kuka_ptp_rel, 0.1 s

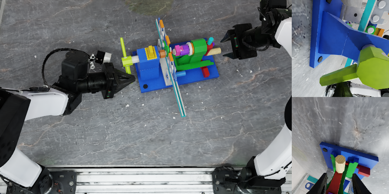R joints -4 111 82 -48 -25 73, 418 -266 89, 24 40 -88, -92 -20 -34, 42. L joints -23 101 34 34 47 -77, 310 43 85, 25 -90 -35, 31 -27 91, 0. Camera 3 6 815, 32 -1 -95, -1 -100 1

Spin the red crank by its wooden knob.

R: GRIP(42.2)
L: PTP_REL {A1 0.67, A2 2.06, A3 1.62, A4 -0.02, A5 0.71, A6 0.70}
